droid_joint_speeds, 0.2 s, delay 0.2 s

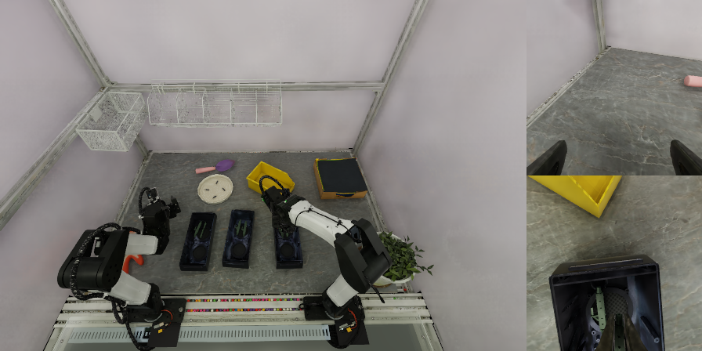R joints 36 91 60 -46 20 36, 294 -163 75, 36 -14 -92, -7 -99 12, 9. L joints -1 89 20 50 -24 -7, 378 361 96, 87 38 -31, 39 -92 -3, 92. Camera -121 -68 877, 63 0 -78, -1 -100 -1

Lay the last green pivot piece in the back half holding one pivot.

[-0.02, 0.04, -0.04, 0.12, -0.05, 0.01, 0.96, 0.00, 0.00, 0.00, 0.00, 0.00, 0.00, 0.00]
